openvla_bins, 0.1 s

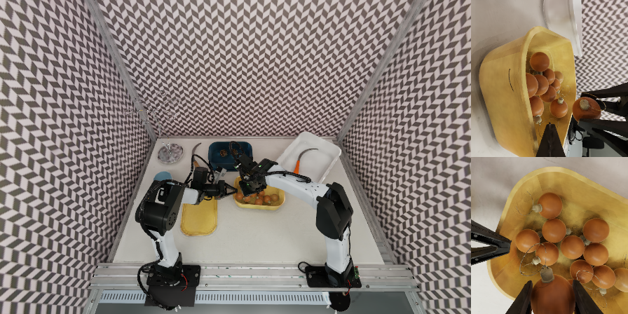R 63 150 875, -10 40 91, 93 -29 23, 36. L -3 158 907, 94 8 34, 34 -44 -83, 0. Camera 882, 0 -63 -78

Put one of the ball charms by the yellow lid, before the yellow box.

125 136 121 128 127 126 82 128 128 128 128 128 128 0
